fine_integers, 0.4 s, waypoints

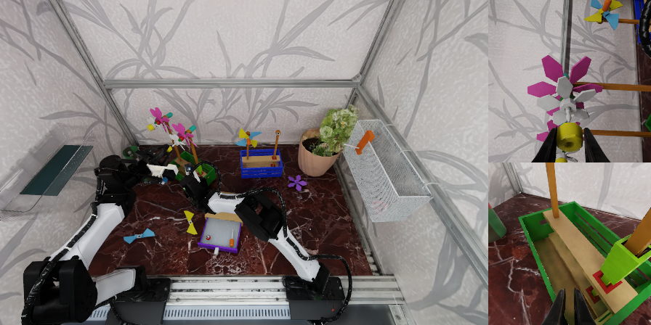R 429 176 92, 83 36 -42, 40 -91 1, 10. L 381 215 340, 82 -57 0, -3 -5 -100, 23. Camera -134 -61 878, 65 0 -76, -1 -100 0
42916,17582,9174,-24258,-5153,-15487,961,38099,21466,33977,-9125,16286,-16902,2348

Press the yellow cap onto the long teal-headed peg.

42312,16785,6374,-24921,-5630,-14883,916,38298,21265,34177,-9052,16341,-16905,0
